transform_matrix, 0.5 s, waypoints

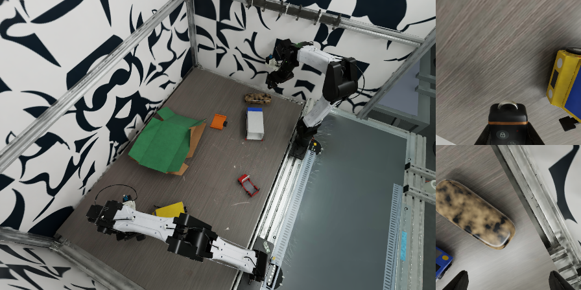R 231 -495 130, 23 -12 -97, -50 -87 -1, 74. L 450 395 66, -2 0 -100, -67 -74 1, 31. Camera 127 384 944, 22 -45 -87, -90 -44 0
right matrix: 0.838 -0.496 0.226 0.231 -0.481 -0.868 -0.122 -0.495 0.257 -0.006 -0.966 0.130; gripper: 0.074
left matrix: 0.740 -0.672 -0.022 0.450 -0.672 -0.741 0.001 0.395 -0.017 0.014 -1.000 0.066; gripper: 0.031

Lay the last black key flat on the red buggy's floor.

right matrix: 0.838 -0.497 0.225 0.231 -0.482 -0.868 -0.122 -0.495 0.256 -0.006 -0.967 0.130; gripper: 0.075
left matrix: 0.810 -0.587 0.010 0.318 -0.587 -0.810 0.000 0.238 0.008 -0.006 -1.000 0.138; gripper: 0.017
